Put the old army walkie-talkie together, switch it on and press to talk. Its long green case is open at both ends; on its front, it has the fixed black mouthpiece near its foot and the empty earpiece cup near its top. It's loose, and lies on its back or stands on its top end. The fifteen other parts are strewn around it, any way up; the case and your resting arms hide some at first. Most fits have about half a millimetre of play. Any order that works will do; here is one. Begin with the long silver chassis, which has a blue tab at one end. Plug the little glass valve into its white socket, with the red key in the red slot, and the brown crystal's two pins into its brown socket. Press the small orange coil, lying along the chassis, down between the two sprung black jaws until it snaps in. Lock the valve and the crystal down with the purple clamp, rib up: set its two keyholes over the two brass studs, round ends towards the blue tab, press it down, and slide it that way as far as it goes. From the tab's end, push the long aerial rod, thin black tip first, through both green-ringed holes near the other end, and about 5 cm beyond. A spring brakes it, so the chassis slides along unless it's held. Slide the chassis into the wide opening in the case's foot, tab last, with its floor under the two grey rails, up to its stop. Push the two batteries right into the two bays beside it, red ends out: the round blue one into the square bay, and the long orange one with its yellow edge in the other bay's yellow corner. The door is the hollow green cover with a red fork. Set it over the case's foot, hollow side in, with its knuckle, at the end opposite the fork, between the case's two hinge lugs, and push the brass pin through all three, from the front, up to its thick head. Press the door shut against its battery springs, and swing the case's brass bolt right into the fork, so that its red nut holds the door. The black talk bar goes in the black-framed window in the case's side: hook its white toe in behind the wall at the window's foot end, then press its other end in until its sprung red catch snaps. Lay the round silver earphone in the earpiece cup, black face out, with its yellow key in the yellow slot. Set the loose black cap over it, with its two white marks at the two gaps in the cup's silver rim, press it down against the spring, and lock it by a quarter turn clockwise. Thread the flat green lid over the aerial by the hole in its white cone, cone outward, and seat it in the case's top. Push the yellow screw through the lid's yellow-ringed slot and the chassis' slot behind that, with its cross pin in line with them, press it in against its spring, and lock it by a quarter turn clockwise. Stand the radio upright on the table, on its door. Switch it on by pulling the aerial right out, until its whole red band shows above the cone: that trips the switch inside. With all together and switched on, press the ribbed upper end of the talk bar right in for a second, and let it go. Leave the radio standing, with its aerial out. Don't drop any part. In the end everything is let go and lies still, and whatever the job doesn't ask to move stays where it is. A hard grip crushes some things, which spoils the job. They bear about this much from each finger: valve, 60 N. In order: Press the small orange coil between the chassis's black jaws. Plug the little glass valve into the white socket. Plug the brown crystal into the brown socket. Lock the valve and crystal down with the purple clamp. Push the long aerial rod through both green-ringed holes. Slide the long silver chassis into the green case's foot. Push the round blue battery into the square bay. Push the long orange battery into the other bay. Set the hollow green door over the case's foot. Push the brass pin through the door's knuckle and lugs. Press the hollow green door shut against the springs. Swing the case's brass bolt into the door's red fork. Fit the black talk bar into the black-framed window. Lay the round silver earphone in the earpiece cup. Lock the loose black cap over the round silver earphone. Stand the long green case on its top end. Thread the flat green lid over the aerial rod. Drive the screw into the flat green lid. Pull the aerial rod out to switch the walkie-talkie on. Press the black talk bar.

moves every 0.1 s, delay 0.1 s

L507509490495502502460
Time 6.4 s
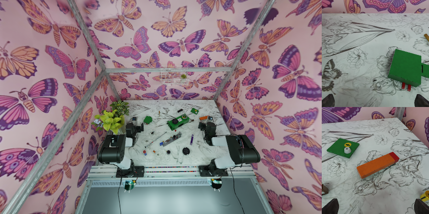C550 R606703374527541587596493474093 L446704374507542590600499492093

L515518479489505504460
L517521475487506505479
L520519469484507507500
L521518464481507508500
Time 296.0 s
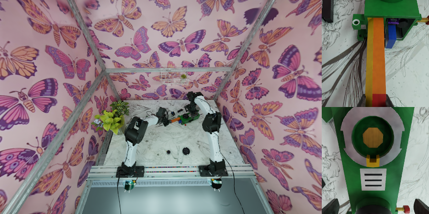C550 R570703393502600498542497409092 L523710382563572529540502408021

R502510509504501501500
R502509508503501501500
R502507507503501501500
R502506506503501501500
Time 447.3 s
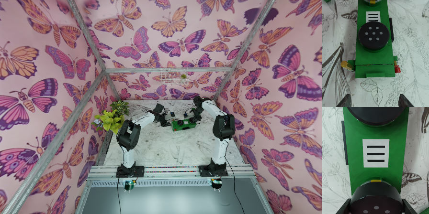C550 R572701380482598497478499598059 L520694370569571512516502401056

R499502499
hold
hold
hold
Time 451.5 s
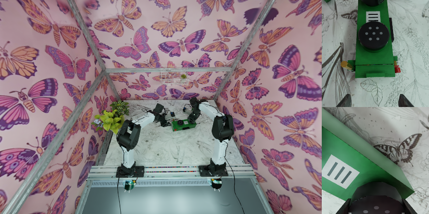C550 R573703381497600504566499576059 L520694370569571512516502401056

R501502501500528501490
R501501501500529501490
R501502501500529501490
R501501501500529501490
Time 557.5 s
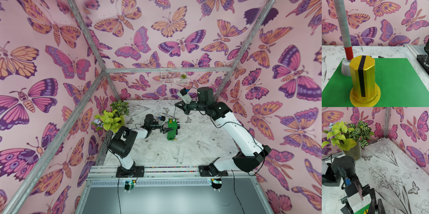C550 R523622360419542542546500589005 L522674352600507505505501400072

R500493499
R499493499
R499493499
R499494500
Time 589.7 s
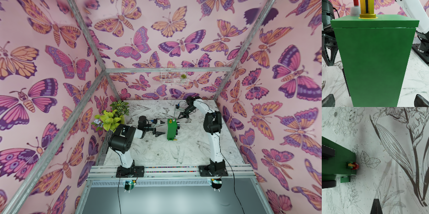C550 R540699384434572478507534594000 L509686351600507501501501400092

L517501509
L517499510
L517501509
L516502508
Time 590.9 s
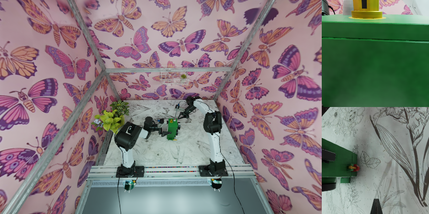C550 R540699384434572478507534594000 L520686353600507503503501400092

L505502503
L505502503
L504502503
L503502502
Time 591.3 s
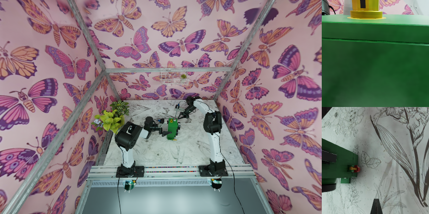C550 R540699384434572478507534594000 L521686354600507503503501400092

L502502501
hold
hold
hold
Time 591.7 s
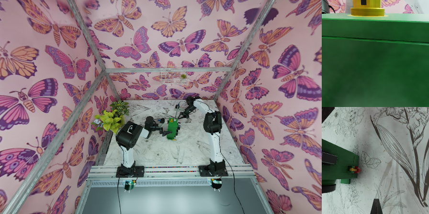C550 R540699384434572478507534594000 L521686354600507503503501400092

L500501499499501500493
L500501498500501500493
L500501497500502500486
L499501497499502500486
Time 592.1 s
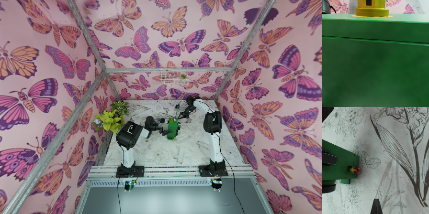C550 R540699384434572478507534594000 L521686354600506503502501400081

L499501498500501501486
L499501498500501501486
L499501498499501501493
L499501498499501501493
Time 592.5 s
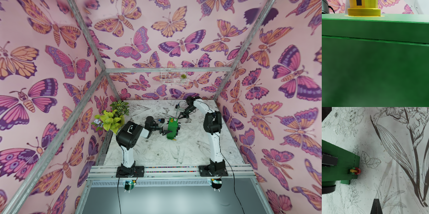C550 R540699384434572478507534594000 L521686354600506502502501400079

L499501498499501501493
L499501498
L499501498
L499501498
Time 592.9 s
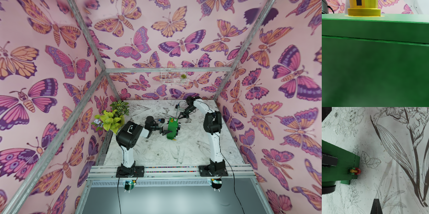C550 R540699384434572478507534594000 L521686354600507502502502400079

L499501499
L499501499
L499501499
L499501499
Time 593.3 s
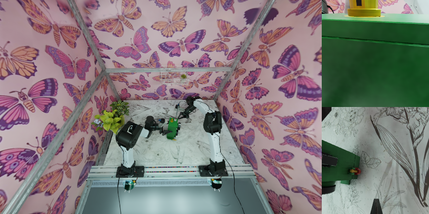C550 R540699384434572478507534594000 L521686354600507502501502400079

hold
hold
hold
hold
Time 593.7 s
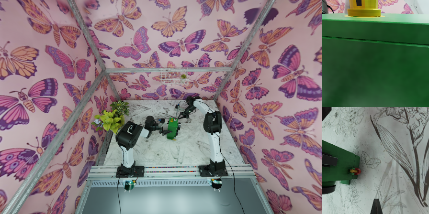C550 R540699384434572478507534594000 L521686354600507502501502400079

hold
hold
hold
hold
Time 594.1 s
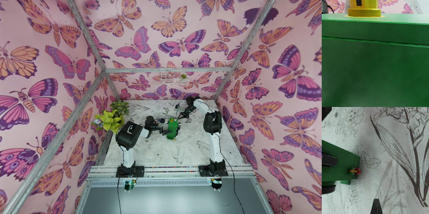C550 R540699384434572478507534594000 L521686354600507502502502400079

hold
L500501498
L500501498500500500514
L500501498499500500514
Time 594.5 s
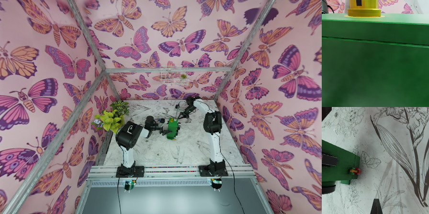C550 R540699384434572478507534594000 L521686354600507501501501400082

L500500500500500499510
L501495504503498498500
L501495505503498498500
L501495504504498499500
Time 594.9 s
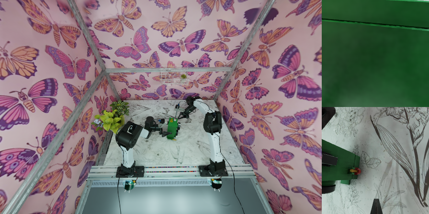C550 R540699384434572478507534594000 L521687352600508500500497400092

L501496504504498499500
L501496504504499499500
L501496504504499499500
L501497504503499499500
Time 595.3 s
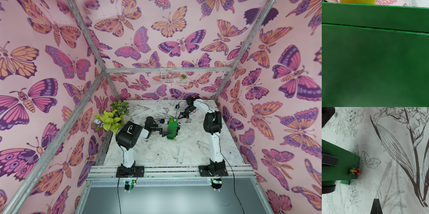C550 R540699384434572478507534594000 L521687353600507500500498400092

L501498504
L501499503
L501500503
L501501503
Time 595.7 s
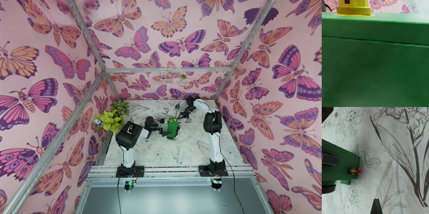C550 R540699384434572478507534594000 L521686353600507501501500400092

L501501503
L501501503
L501501502
hold
hold
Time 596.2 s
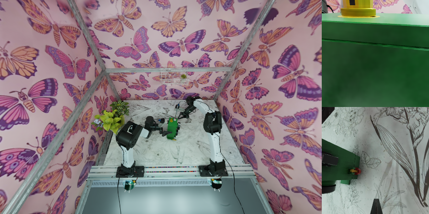C550 R540699384434572478507534594000 L521686354600507501501501400092

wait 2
L491500500
L482500500
L474500499
L467499497
L466497493
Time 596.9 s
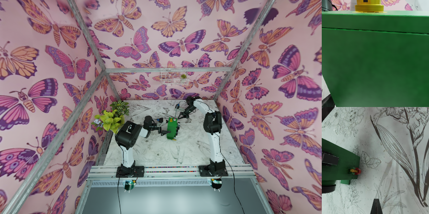C550 R540699384434572478507534594000 L516687356600507503503500400092

L469493491
L474492490501503500500
L478494489
L481496488
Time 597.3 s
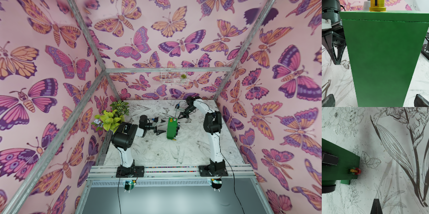C550 R540699384434572478507534594000 L508686356600507504504502400092

L483498489499503499500
L485498489498502499500
L486497490
L487496491
